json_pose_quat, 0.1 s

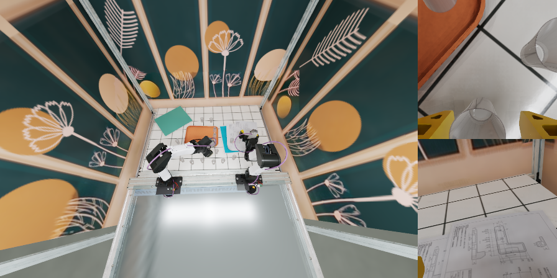R 355 -344 115, 98 -18 -13, -19 -97 -12, 93. L 228 -3 48, 26 -35 -90, -78 -62 1, 46. Camera -167 -11 946, 49 0 -87, -3 -100 -2
{"right": {"position": [0.355, -0.344, 0.115], "rotation": [0.020, 0.743, -0.113, 0.659], "gripper": 0.093}, "left": {"position": [0.228, -0.003, 0.048], "rotation": [0.101, 0.877, -0.424, 0.200], "gripper": 0.046}}

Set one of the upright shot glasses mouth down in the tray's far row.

{"left": {"position": [0.229, 0.000, 0.047], "rotation": [0.093, 0.881, -0.418, 0.202]}}
